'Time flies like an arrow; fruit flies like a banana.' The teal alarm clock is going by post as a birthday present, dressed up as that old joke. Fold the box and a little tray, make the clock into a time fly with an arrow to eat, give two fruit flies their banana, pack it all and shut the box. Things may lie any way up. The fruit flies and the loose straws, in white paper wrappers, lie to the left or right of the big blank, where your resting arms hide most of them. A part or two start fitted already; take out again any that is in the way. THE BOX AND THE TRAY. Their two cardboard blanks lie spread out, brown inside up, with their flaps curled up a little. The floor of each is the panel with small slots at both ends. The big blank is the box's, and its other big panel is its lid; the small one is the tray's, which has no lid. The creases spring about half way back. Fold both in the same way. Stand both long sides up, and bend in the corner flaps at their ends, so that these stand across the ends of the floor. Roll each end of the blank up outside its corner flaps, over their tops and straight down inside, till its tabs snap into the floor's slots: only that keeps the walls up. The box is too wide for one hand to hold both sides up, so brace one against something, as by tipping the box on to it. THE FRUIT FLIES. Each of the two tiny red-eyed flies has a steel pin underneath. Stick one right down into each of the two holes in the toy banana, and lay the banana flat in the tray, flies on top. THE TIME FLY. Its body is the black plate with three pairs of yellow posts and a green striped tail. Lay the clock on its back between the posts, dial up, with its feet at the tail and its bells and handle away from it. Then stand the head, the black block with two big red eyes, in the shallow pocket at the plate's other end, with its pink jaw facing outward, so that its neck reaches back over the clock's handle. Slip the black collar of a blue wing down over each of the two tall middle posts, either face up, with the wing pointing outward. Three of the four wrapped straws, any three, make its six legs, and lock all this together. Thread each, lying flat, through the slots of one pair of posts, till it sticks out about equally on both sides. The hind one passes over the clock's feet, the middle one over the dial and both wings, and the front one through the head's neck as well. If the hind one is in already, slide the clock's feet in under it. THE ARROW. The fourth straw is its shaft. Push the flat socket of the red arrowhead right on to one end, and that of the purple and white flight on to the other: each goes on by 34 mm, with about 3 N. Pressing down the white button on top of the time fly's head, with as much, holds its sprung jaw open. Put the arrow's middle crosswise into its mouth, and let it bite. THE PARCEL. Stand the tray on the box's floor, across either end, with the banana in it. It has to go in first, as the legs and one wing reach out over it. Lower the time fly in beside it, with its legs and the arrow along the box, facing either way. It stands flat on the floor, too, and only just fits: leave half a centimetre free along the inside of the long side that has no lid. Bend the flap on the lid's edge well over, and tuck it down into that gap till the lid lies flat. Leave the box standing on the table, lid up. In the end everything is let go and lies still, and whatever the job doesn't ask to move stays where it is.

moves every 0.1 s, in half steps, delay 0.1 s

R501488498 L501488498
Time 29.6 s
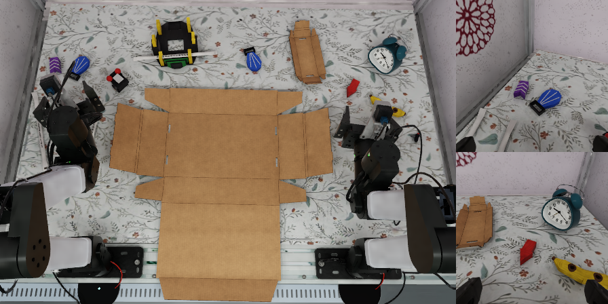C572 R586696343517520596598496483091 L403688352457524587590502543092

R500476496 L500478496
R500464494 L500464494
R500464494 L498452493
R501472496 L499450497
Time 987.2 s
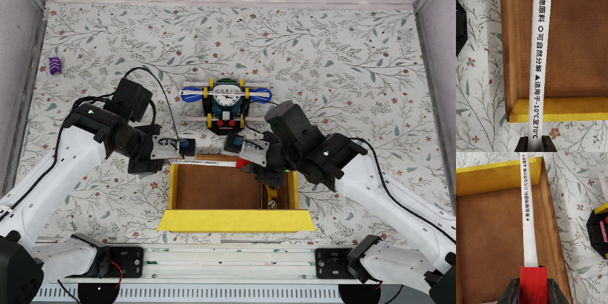C572 R509686305440579512518499598026 L467692309540592500495502400010

R528518517503516486500 L475510497497490514500
R528518517503516486500 L475508497497490514500
R528518517503516486500 L475508497497490514500
R529518515503514486500 L475508497497492514500
R525518512502512488500 L475508497498492512500
R524518511502512488500 L475508497498492512500
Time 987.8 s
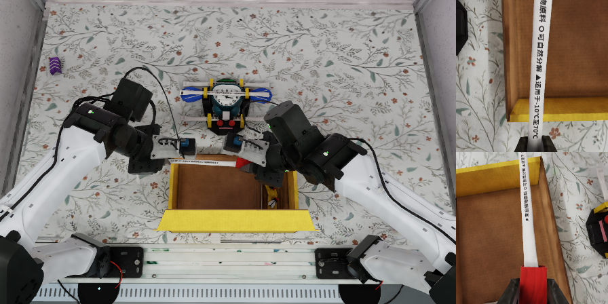C572 R509686305440579512519499598026 L467692309539592500495502400010

R524518509502510488500 L476508495495492513500
R524518509502510488500 L476508495495492513500
R524518509502510488500 L474508495495492513500
R524518509502510488500 L474508495495492513500
R524518509502510488500 L474508495495492513500
R524518509502510488500 L474508495495492513500
R524518509502510488500 L476508495495492513500
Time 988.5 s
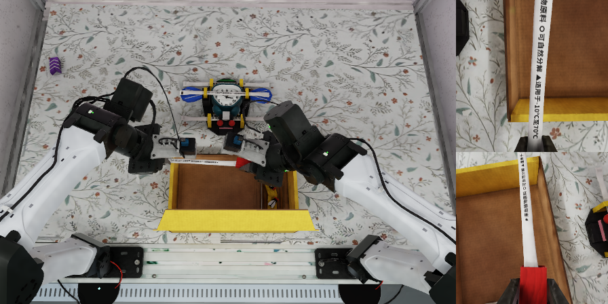C572 R509686306440579513520499598026 L467692309539592500496502400010

R525516507502508488500 L478508496496492511500
R525516507501508487500 L479508494496494511500
R526514505501508487500 L479508494496494511500
R526514505501508487500 L479508494496494511508
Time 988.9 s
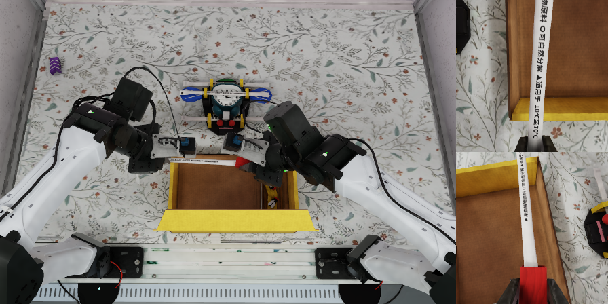C572 R509687306440579514521499598026 L467692309539592501496503400010

R524514505501508487500 L479508494496494511500
R524514505501508487500 L479508494496494511500
R524514505501508487500 L479508494496496511500
R524514505500508489500 L479508494496496509500
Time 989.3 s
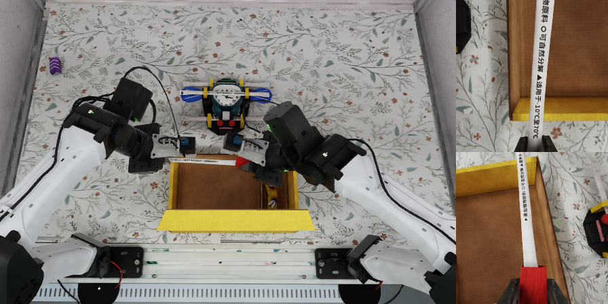C572 R509687306440579514521498598026 L467692309539592501497503400010

R524514505500508489500 L479508492496496509500
R524514505500506489500 L479508492496496509500
R525514503500506489500 L479508492496496509500
R525514503500506489500 L479508492496496509500
R525514503500506489500 L479508492496496509500
R525514503500506489500 L479506492496498509500
R525514503498506489500 L482506491496498509500
R525512503498506489500 L482506491496498509500
R525512503498506489500 L482506491496498509500
R525512503498506489500 L482506491496498509500
R525512503498506489500 L482506491496498509500
R525512503498506489500 L484506492497498507500
R522512504500506489500 L484506492497498507500
R522512504500506489500 L484506492497498507500
R522512504500506489500 L484506492497500507500
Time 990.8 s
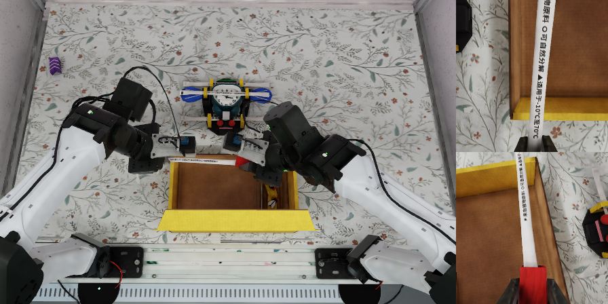C572 R509687306440579514521498598026 L467692310539592502498503400010

R523512502500506489500 L484508492495500507500
R523512502500506489500 L484508492495500507500
R517512506500498489500 L486508492495500507500
R510512508498490489500 L486508492495500507500
R502512511498482489500 L486508492497500507500
R498512512495476490500 L486508492497500507500
R493512508495474492500 L490506492498502506500
R490508503495470496500 L492506493499504504500
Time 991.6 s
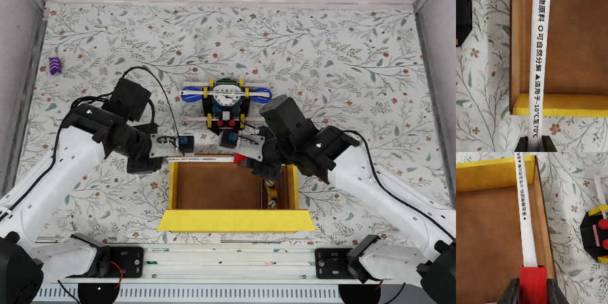C572 R508688309443581512515497599026 L466692309537593502500502400010

R482504497494470498500 L496504494
R475500493495470502500 L498504495
R462494488495470507500 L509500499503508497500
R450484485497472514500 L522496504505510491500
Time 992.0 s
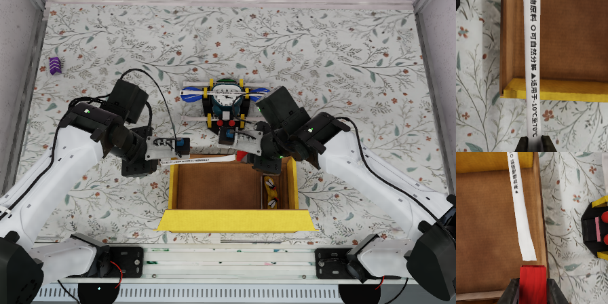C572 R510691312450586507510498599026 L461693307530596499504498400010

R444480485498474516500 L530494511508512486500
R442480482497474518500 L534494513508512484500
R439480481497474518500 L535492515510512485500
R437480480497474518500 L535492515511512483500
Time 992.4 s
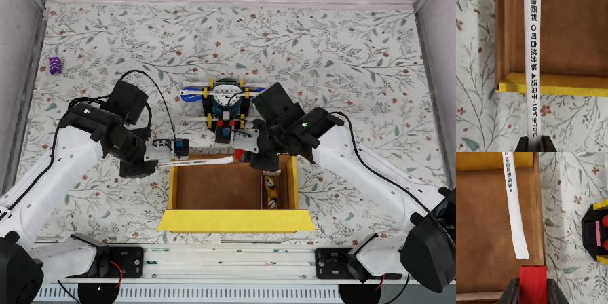C572 R509692313451587505508499600026 L460694307528596498504497400010

R441478480499476519500 L535492515511512483500
R448478480499478519500 L537492516511512483500
R452478480499478521500 L537492514509512482500
R451476482499478521500 L537492514509512482500
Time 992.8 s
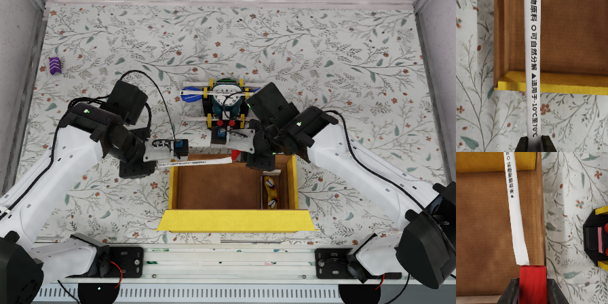C572 R507692312451587504506499600026 L459694307527596498505496400010

R451476482499478521500 L537492514509512482500
R451476482499478521500 L539492517511512483500
R451476482499478521500 L539492517511512483500
R451476482499478521500 L539492517511512483500
R454478480497480520500 L539492515512514481500
R458476482497484520500 L541490516510514480500
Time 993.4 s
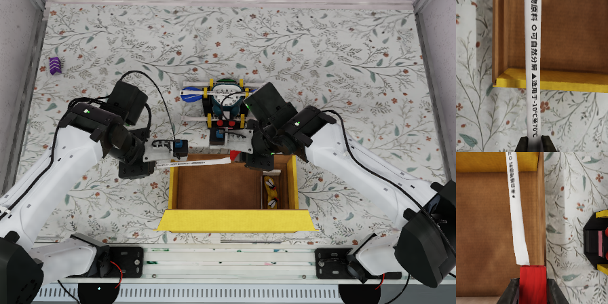C572 R506692312451587504504497600026 L459694306525597497505496400010

R464478482495486519500 L545490517510514478500
R466478483495488519500 L549490518511514476500
R467478485493490519500 L549490518511514476500
R467478485493490519500 L549490518511514476500
